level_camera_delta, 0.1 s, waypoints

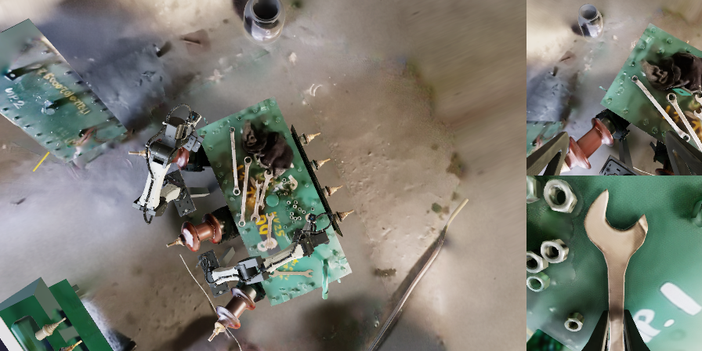R 131 1987 -204, 4 99 11, 95 -1 -31, 14. L -333 1675 239, 29 86 42, 82 1 -57, 94. Camera 2001, -3 100 4, 100 3 0

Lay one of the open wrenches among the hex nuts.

R499495501501501502514 L500500500500499500500
